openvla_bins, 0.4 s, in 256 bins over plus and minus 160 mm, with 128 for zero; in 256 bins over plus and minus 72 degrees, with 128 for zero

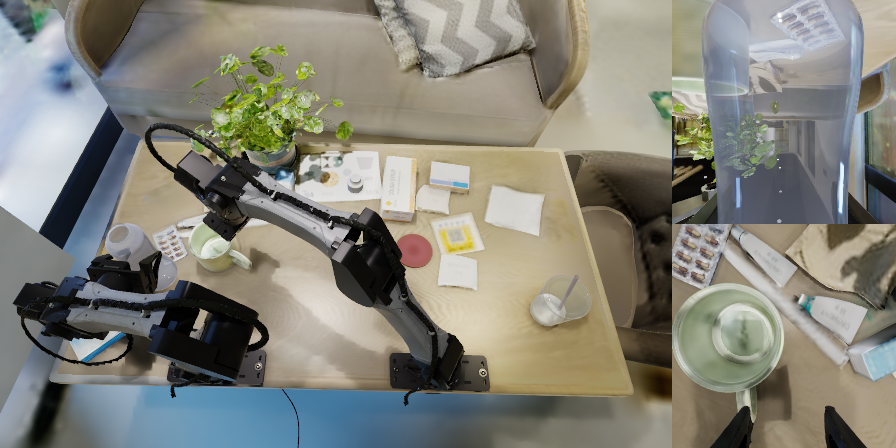R -218 -6 882, -21 21 95, 59 -75 30, 48. L -385 62 821, 12 -54 83, -99 -9 9, 62. Camera 905, -2 -48 -88

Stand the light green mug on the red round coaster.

127 129 129 128 128 128 130 128 128 128 128 128 128 63
